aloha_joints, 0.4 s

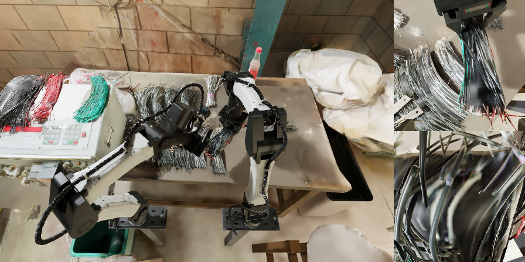R joints 10 112 97 -82 -2 42, 335 -145 127, -13 0 -99, -53 -85 7, 42. L joints -41 65 58 -40 6 4, 234 -13 218, 45 -52 -73, -73 -68 3, 93. Camera -187 -4 877, 56 0 -83, 1 -100 1
[-0.708, 1.137, 1.007, -0.697, 0.103, 0.061, 0.99, 0.174, 1.962, 1.699, -1.438, -0.027, 0.738, 0.45]

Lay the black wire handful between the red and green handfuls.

[-0.756, 1.170, 0.965, -0.596, 0.038, 0.028, 1.00, 0.226, 1.941, 1.790, -1.422, -0.006, 0.784, 0.33]
